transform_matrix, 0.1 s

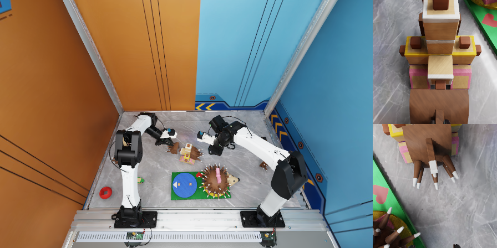R 302 -77 153, 15 26 -95, 90 -44 2, 30. L 380 147 99, -20 -73 -66, -96 28 -2, 7. Camera -124 56 884, 65 0 -76, 0 -100 -1
right matrix: 0.411 0.900 0.146 0.302 0.861 -0.435 0.263 -0.077 0.300 0.018 -0.954 0.153; gripper: 0.030
left matrix: -0.201 -0.960 -0.195 0.380 -0.629 0.279 -0.726 0.147 0.751 -0.023 -0.660 0.099; gripper: 0.007

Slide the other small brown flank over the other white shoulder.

right matrix: 0.409 0.901 0.146 0.302 0.862 -0.434 0.263 -0.077 0.300 0.018 -0.954 0.153
left matrix: -0.193 -0.960 -0.203 0.379 -0.621 0.279 -0.733 0.144 0.760 -0.015 -0.650 0.098; gripper: 0.000
